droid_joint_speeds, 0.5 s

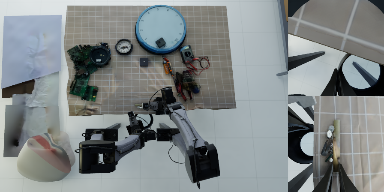R joints 14 76 30 -33 -26 -74, 188 -102 15, 6 47 -88, 100 -1 7, 16. L joints -88 103 41 -37 -22 -108, 80 23 -45, 38 17 -91, 33 -94 -4, 6. Camera 161 -44 823, 11 0 -99, 0 -100 0

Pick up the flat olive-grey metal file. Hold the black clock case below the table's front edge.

[0.00, 0.00, 0.00, -0.01, -0.01, 0.00, 1.00, 0.00, 0.00, 0.00, 0.00, 0.00, 0.00, 1.00]
